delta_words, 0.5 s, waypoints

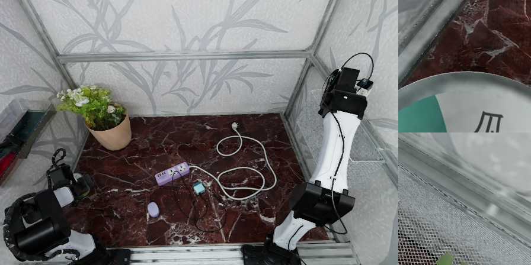R 474 508 492, 67 65 37, 54 -8 -84, 23. L -545 855 422, -37 77 51, 81 0 58, 91. Camera 896, -1 76 65, 100 1 0

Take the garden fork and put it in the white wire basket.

R right 1 down 10 away 4 tipnear 1 ccw 1 tipleft 1 close 23 L right 0 open 1
